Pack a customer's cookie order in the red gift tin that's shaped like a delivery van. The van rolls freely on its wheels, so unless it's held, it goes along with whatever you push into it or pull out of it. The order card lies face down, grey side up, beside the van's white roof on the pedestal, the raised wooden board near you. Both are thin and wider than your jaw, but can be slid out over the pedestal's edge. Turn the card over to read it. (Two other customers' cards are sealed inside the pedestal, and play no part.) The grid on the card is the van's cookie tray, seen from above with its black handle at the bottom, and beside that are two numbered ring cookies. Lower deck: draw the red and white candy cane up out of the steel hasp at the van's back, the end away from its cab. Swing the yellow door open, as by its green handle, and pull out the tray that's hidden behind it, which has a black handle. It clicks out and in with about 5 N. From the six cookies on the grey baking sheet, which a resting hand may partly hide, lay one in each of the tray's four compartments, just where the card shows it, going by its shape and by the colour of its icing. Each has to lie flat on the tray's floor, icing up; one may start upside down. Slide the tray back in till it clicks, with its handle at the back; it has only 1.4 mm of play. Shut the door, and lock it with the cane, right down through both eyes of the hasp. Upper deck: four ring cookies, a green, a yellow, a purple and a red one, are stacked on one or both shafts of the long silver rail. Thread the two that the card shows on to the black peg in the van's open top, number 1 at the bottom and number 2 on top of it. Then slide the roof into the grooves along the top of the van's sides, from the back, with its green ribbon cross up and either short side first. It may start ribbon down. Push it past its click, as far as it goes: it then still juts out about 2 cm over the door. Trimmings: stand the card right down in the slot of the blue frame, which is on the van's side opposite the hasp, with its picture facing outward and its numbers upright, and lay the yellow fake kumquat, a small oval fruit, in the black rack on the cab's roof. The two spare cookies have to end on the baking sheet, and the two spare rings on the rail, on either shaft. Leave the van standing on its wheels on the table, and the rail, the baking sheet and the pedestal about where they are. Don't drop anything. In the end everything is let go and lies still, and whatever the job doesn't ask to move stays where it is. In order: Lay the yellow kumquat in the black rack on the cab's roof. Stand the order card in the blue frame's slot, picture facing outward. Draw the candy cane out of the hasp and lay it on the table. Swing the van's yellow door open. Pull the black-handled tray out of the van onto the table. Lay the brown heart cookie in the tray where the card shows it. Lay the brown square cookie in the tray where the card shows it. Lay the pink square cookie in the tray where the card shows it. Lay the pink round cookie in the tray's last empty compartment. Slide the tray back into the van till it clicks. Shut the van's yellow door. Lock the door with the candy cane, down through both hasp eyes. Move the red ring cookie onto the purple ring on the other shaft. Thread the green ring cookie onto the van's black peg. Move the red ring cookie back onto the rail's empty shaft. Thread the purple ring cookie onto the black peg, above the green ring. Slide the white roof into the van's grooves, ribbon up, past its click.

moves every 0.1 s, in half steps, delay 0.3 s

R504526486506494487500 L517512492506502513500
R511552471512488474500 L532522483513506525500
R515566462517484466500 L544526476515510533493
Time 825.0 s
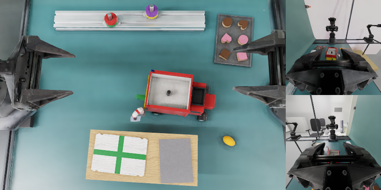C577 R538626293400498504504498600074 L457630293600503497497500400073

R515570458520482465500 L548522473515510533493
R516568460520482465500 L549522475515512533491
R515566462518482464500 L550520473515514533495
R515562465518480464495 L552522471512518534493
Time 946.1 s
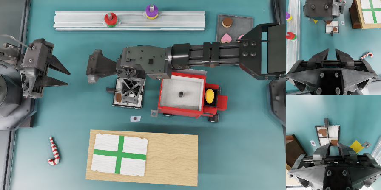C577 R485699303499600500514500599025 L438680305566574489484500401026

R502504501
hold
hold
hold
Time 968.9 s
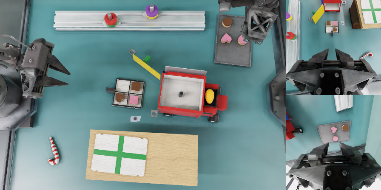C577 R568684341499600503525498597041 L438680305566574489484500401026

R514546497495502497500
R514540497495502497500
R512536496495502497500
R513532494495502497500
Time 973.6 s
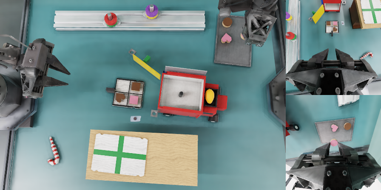C577 R567683339501600500518500598029 L438680305566574489484500401026

R403398469502470501490
R404426468501472498490
R411448469499476497490
R414460471499478497490
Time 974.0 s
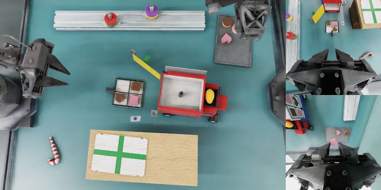C577 R554665334502600500501500600029 L438680305566574489484500401026

R441472481500486500490
R439480480502488501490
R430484477502486501490
R415484470502482501490
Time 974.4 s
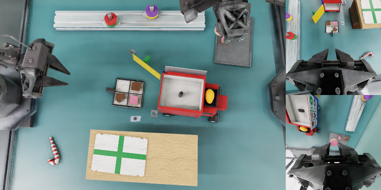C577 R541659329505600499488502599029 L438680305566574489484500401026

R438484475501486503490
R437486476502488504490
R428486475502488504490
R415486470502486504490
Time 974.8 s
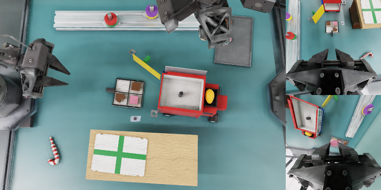C577 R530658325506600499479502598029 L438680305566574489484500401026

R437484472501488506490
R438486475503490507490
R429486474503490507490
R415486470503488507490
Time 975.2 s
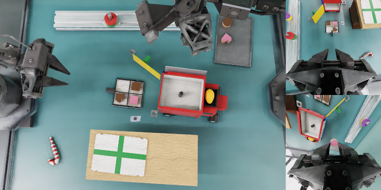C577 R520659321507600499472502596029 L438680305566574489484500401026

R437486472501490506490
R440492471502490508490
R432500473502488508490
R419504470502486508490
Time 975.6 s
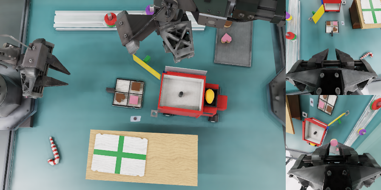C577 R510659319506600500468502595029 L438680305566574489484500401026

R442496472502490508490
R446506473500488507490
R442516475500486507490
R432528473500484507490
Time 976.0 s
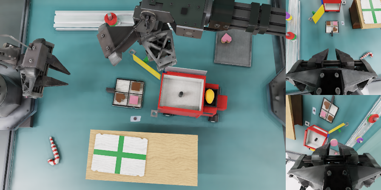C577 R499663314505600501462501592029 L438680305566574489484500401026

R450510475502488508490
R454516475500488507490
R450526478500486507490
R445542479500484507490
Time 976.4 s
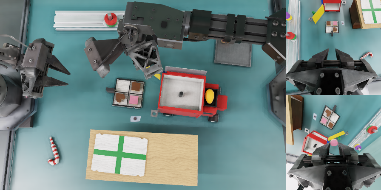C577 R492669312505600501456502590029 L438680305566574489484500401026

R458520480500488507490
R460522477500488507490
R455528478501486510490
R452536479501484510490
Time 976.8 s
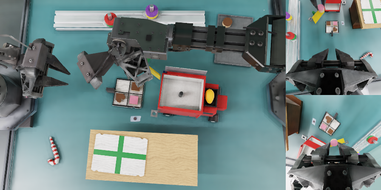C577 R484680309505600501449502586029 L438680305566574489484500401026

R461520480499488509490
R470514483500492507490
R474510486501494510490
R477508488501494510490
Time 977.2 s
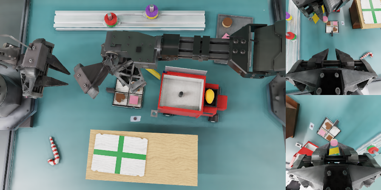C577 R480688307504600501444502583029 L438680305566574489484500401026

R479504489500494507490
R486504489500496504490
R485498490501496506490
R483490489502496508490
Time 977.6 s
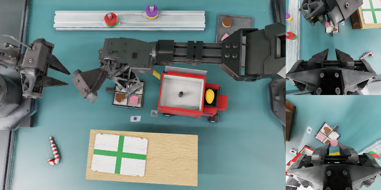C577 R477694306503600501441501581029 L438680305566574489484500401026

R483490489500496507490
R483490489500496507490
R485492490500498507490
R485484490500498507490
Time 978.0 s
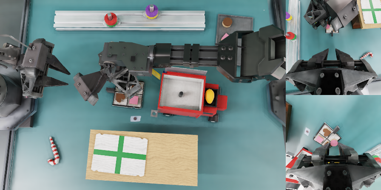C577 R476698306503600501440501580029 L438680305566574489484500401026

R487478491500498507490
R488478490500498507490
R488478490500498507490
R489478491501498506490
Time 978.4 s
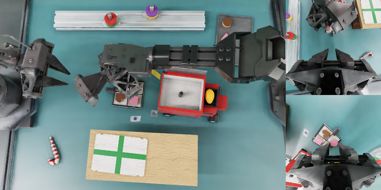C577 R476700306502600501440501580029 L438680305566574489484500401026

R490478489
R491478492
R491480492
R493482500
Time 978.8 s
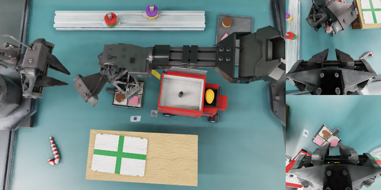C577 R475700305502600501440501580029 L438680305566574489484500401026

R495484504
R498486503
R496486502
R496488502
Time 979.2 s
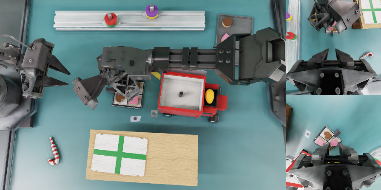C577 R475699304501600501439500579029 L438680305566574489484500401026

R499494502
hold
hold
hold
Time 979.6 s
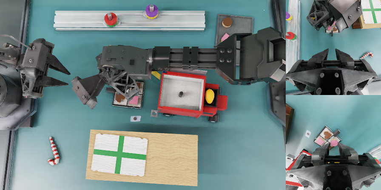C577 R474698304500600501439499579029 L438680305566574489484500401026

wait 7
R502508501
R502514501
R502516501
R503520502
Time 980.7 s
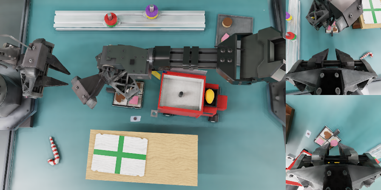C577 R474697304500600501439499579029 L438680305566574489484500401026

R504524500
R506526502
R508522503
R506520502
